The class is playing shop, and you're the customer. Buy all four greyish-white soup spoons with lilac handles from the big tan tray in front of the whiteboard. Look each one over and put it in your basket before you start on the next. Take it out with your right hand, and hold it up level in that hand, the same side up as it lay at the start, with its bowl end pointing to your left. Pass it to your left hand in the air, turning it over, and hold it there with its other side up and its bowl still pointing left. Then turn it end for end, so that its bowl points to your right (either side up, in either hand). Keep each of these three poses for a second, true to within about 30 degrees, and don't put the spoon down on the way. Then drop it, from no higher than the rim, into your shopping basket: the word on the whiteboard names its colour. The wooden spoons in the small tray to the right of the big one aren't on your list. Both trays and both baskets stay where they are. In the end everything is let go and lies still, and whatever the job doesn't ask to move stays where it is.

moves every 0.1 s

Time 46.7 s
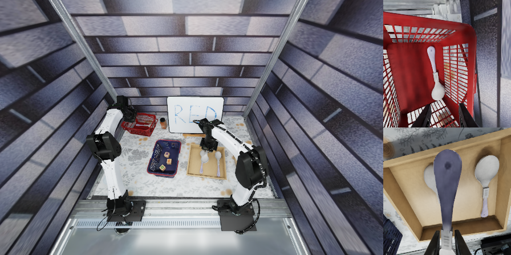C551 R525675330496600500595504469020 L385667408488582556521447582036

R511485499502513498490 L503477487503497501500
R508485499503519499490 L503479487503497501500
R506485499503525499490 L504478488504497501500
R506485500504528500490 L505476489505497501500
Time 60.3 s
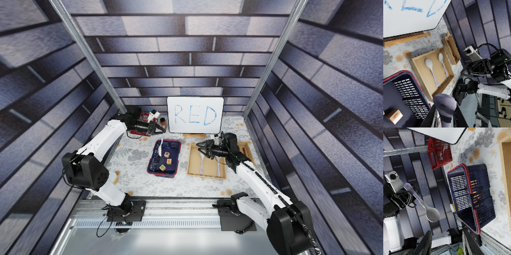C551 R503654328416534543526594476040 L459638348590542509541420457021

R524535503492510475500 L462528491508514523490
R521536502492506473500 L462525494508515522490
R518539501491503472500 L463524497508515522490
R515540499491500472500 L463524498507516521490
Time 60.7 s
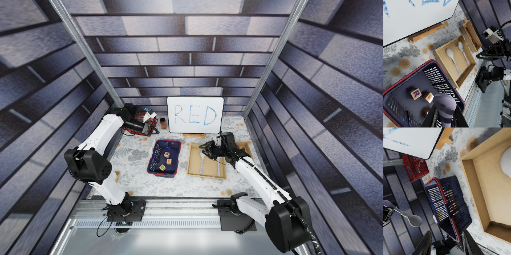C551 R509664329430557543546582465040 L448643350580560507552438441021

R513538497491497472500 L463524498507516521490
R513534497492495473500 L463524499506517521490
R512532497493494473500 L464524500505517521490
R511529496493492474500 L465523501505518520490
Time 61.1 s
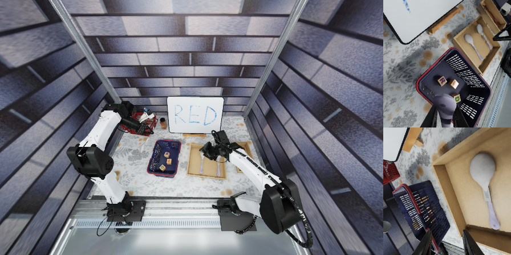C551 R512675329445577533566564461040 L437648353566575507554459427021

R510527495493490474500 L465524501505518519490
R510524496493489474500 L465523500505519519490
R510522496493488475500 L466523501505519519490
R511520495492487475500 L467522502504520519490
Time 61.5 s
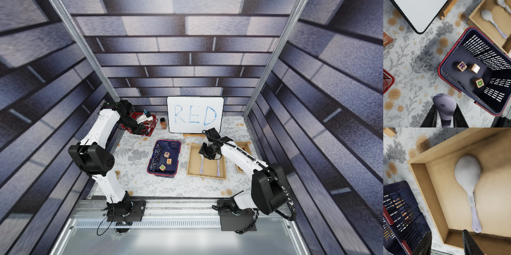C551 R514682328461590521583544466040 L427652356552585508548479415021

R512519494492487475500 L468523503502520519490
R511516493492486475500 L468523504501521520490
R512513492491485475500 L468523503499521520490
R512510492491484476500 L469522502498522520490
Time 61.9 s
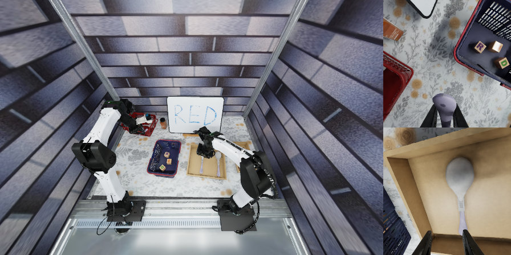C551 R515687329479597510594523476040 L418657360535593508534495406021

R513507492491485476500 L471521501497521519490
R513505490493489481500 L478518497495516514490
R513502490494493487500 L480517496494515512490
R514501490496497491500 L483516497494515511490
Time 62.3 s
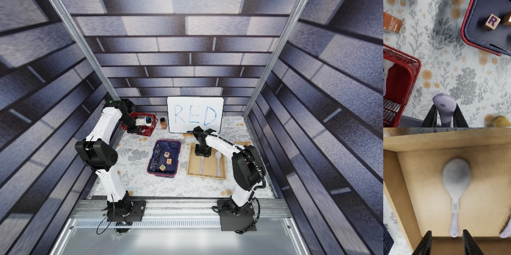C551 R516688329492600505599509486040 L411660362522597507520503402021

R511500493497498494500 L484516497493514511490
R509500495498499495500 L487515495493511509490
R507500495498499496500 L489515495492510508490
R506500496498500497500 L490514495492510507490
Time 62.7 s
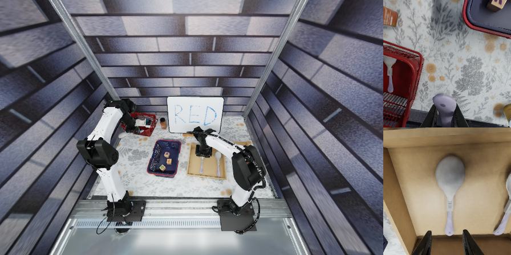C551 R518688327495600503599505487040 L407661364513599507511505401021

R504500498 L490515496492511507490
L490515495491511508490
L491514495491511507490
L494512494492508505490
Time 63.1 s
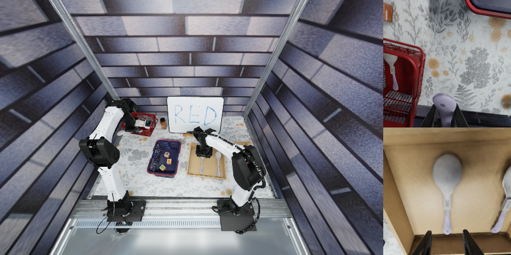C551 R519687327496600502599504487040 L403662365506600506503506400021

L497512491491506503490
L499511490491504502490
L501511490491503501490
L501511490491503500490
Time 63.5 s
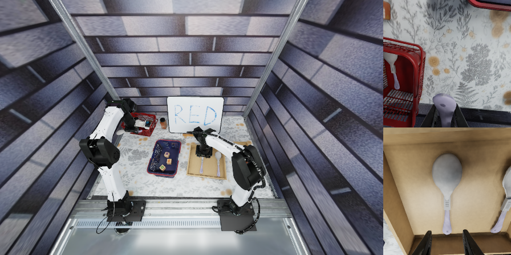C551 R519687327497600502599504487040 L403663365504600505500505400021

L502511490491503500490
L501510490492502500490
L501506492494501500490
L501501494497501500490
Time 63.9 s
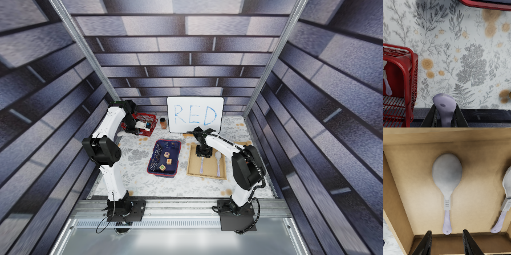C551 R519687327497600502599504487040 L403665363504600499498499400021

L500499497
hold
hold
hold
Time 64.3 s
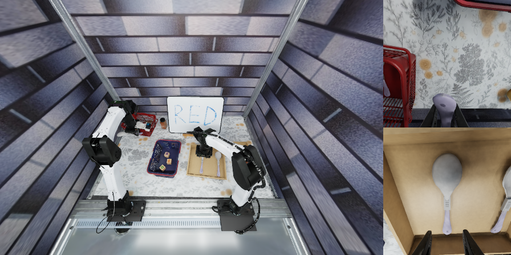C551 R519687327497600502599504487040 L403665362504600497498498400021

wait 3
L500500501501477500490
L500500501501454499490
L500500501501436499490
L500500501501426499490
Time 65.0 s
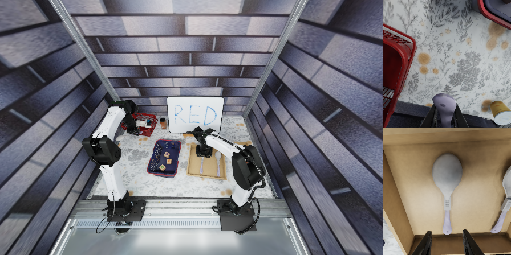C551 R519687327496600502599504487040 L403665362505600499527498404021

L500500501501421499490
L500500501501418499490
L500500501501417499490
L500500500501416499490
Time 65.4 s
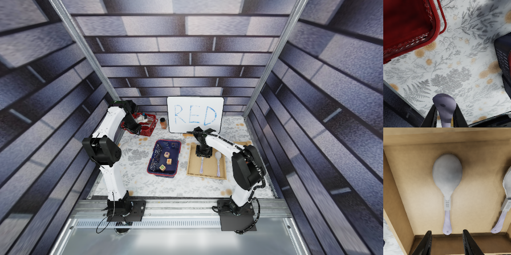C551 R519687327496600502599504487040 L404665363504600503590498456021

L500500500501416499490
L500500500501416499490
L500500500501416499490
L500500500501416499490
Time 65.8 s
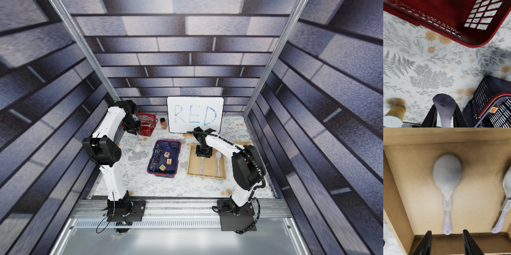C551 R519687327496600502599504487040 L404665364501600506595498532021

L500500500501416498490
L501500500501416498490
L501500500501416498490
L501500500501415498490
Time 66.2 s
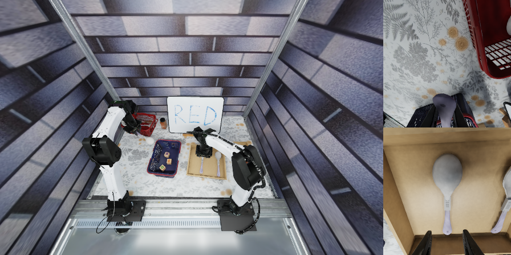C551 R519687327496600502599504487040 L404665365497600505545497589021

L501500500501438499490
L501500500501461499490
L501500500501479499490
L501500500501488499490
